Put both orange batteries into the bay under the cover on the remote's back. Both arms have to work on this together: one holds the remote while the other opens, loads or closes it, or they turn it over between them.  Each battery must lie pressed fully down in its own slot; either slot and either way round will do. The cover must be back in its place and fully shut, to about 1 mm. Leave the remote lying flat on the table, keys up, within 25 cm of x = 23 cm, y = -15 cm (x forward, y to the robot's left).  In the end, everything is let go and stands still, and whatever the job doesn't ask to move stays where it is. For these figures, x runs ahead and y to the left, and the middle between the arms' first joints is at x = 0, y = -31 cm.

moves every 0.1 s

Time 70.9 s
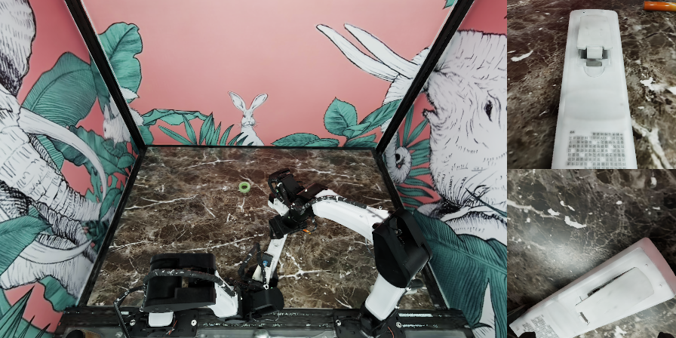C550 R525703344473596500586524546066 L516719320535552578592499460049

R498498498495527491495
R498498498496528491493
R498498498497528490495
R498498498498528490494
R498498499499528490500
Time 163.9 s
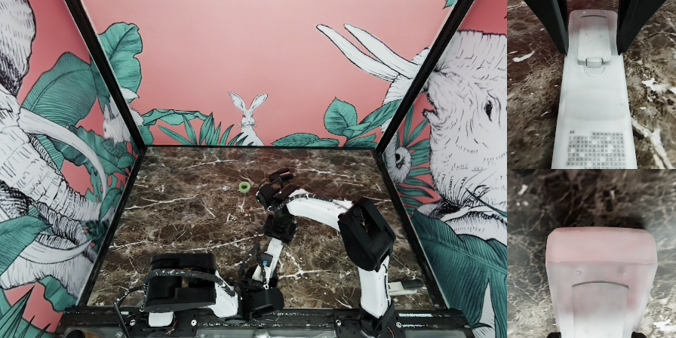C550 R524715343497599490593499464038 L516719321534552579592500460049

R503488497
R503478497
R502469498
R500460500
R500466500500500501495
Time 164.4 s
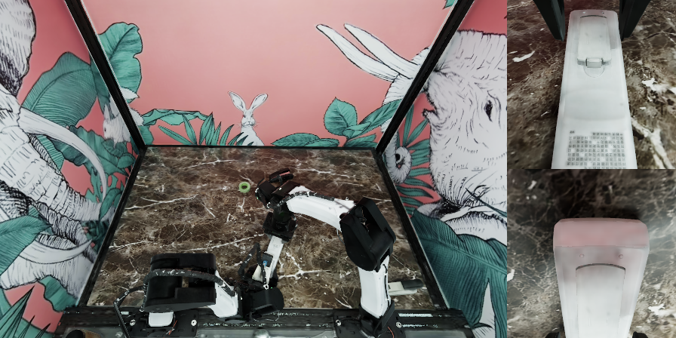C550 R524711343498599489593498464038 L516719321534552579592500460049

R502473498500500500495
R503479496500500500492
R502480497501500501492
R500480499502500501492
R500480499502500502492
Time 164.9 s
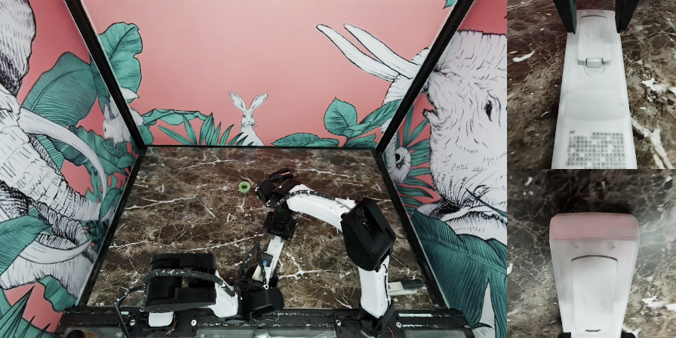C550 R524710343499599488593496464025 L516719321534552579592500460049

R500480499502500502492
R500480499502500502492
R500480499502500502492
R500481499502500501492
R500483499501500501494
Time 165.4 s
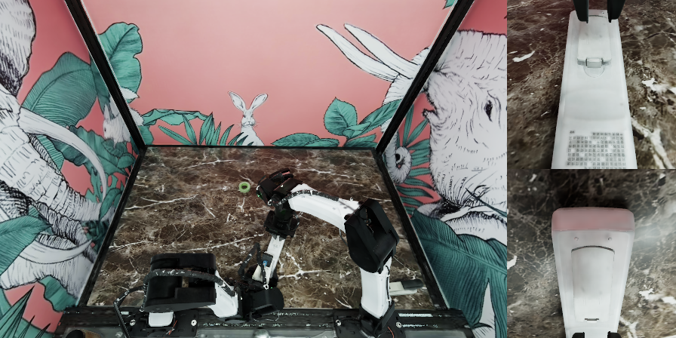C550 R525707342498599489593498464010 L516719321534552579592500460049

R499489500501500501495
R499493500500500500495
R498494501500500500495
R498494501
R498494501
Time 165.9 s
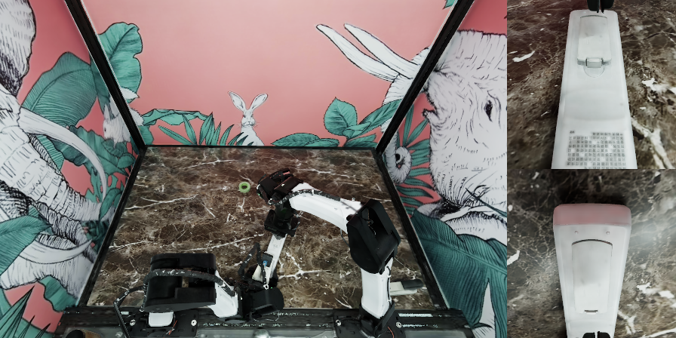C550 R525706342498599489593498464000 L516719321534552579592500460049

R498496501
R498501503506500498506
R497507505512501495500
R499512507513501494500
R498514506512501494500
R499513509510502497500
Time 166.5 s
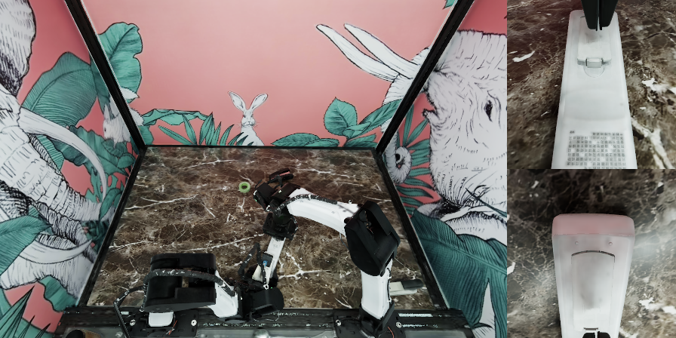C550 R525709343503600497594496465000 L516719321534552579592500460049

R500513510507502498500
R501514508505502498500
R501514507504502498500
R503517504502502497500
R505518501500502496500
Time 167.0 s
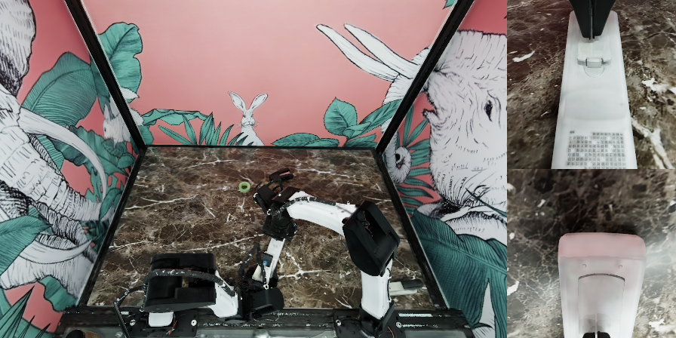C550 R524712345502600501594499465000 L516719321534552579592500460049

R505517500499502495500
R506517500499502495500
R506516500498502495500
R507515502499502495500
R508515503499501495500
